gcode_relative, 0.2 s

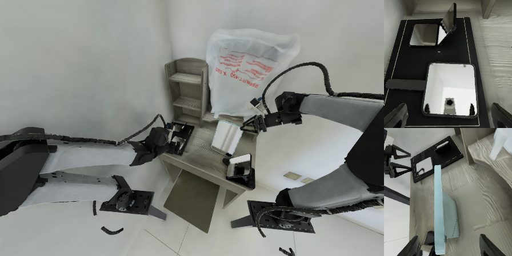R 321 -209 182, 21 79 -58, 81 -48 -35, 67. L 285 161 71, 75 -19 -63, -26 -97 -1, 92. Camera -75 4 564, 69 8 -72, 8 -100 -3

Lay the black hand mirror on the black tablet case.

T1 G91 G1 X-3.4 Y-16.7 Z15.0 A0.2 B-0.3 C-3.1 S93.2
T2 G91 G1 X-2.1 Y0.2 Z27.3 A-0.1 B-0.1 C0.0 S93.2
